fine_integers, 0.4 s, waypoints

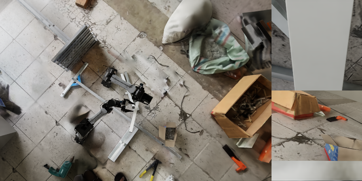R 324 144 208, 98 20 0, 19 -95 26, 59. L 336 225 193, 5 -25 -97, 98 20 0, 24. Camera 326 233 1392, -3 4 -100, 91 42 -1
32354,14415,20782,21318,5018,21850,5912,33555,22548,19316,18584,22693,-2391,2443

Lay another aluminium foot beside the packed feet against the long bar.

32311,14432,20860,21269,4970,21865,1974,33555,22548,19316,18647,22732,-2358,0
